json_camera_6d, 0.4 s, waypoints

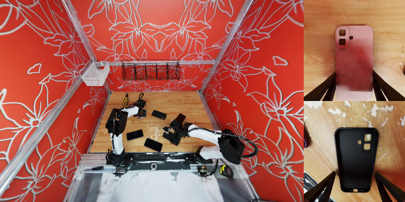R 193 323 838, -15 57 80, 49 -67 57, 93. L -116 143 1000, 0 33 94, 100 -1 1, 74. Camera 867, -1 -65 -76
{"right": {"position": [0.193, 0.323, 0.838], "rotation": [-0.861, -0.478, 0.176, 0.485, -0.665, 0.568], "gripper": 0.093}, "left": {"position": [-0.116, 0.143, 1.000], "rotation": [-0.017, -0.945, 0.328, 1.000, -0.014, 0.010], "gripper": 0.074}}

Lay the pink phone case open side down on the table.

{"right": {"position": [0.189, 0.322, 0.841], "rotation": [-0.852, -0.493, 0.178, 0.498, -0.657, 0.566], "gripper": 0.094}, "left": {"position": [-0.114, 0.142, 1.005], "rotation": [-0.023, -0.948, 0.318, 1.000, -0.021, 0.010], "gripper": 0.064}}
